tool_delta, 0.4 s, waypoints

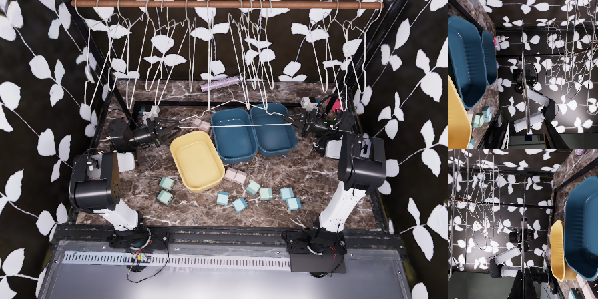R 224 750 552, -96 -3 29, -2 100 3, 3. L -164 744 511, 94 -1 34, 0 -100 -3, 36. Camera 961, 0 87 49, 100 0 0

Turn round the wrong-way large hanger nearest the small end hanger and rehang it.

R501503499500500501497 L504497523500498499501
